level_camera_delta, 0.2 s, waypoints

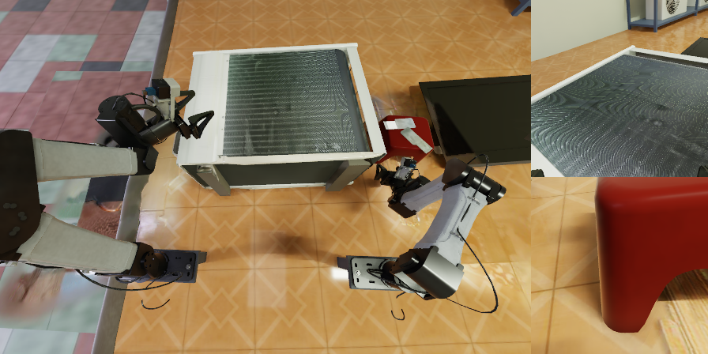R 557 800 337, 8 39 92, 99 8 -12, 92. L -186 402 362, 74 9 67, 67 7 -74, 84. Camera 890, -2 94 34, 100 2 0

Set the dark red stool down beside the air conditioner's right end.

R499497499501499500501 L500500501500499500501
